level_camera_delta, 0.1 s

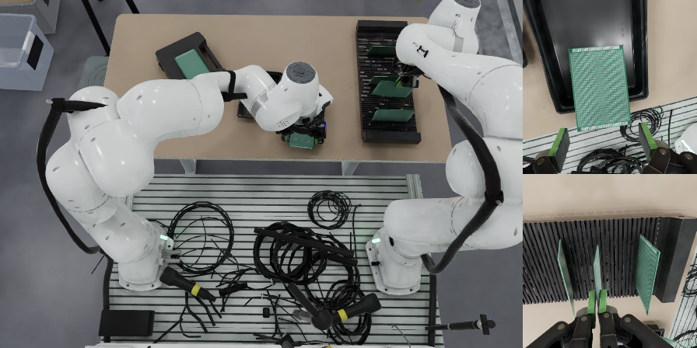R 435 1020 682, -10 100 0, -5 0 -100, 3. L 121 1075 512, 11 99 -3, 98 -11 -16, 82. Camera 1148, 0 94 35, 100 1 0

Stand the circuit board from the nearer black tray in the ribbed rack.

R502505500500500501497 L499505500500500500500
